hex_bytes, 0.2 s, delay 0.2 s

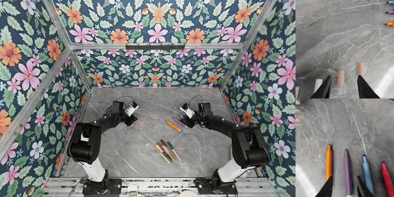R 235 819 495, -54 70 47, 68 3 73, 42. L -102 824 512, 52 71 47, 69 -2 -73, 41. Camera 903, -1 77 64, 100 1 0

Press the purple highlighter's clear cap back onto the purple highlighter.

7AD82E83B7FE7E67F28D17A47CD8418077F18028B5
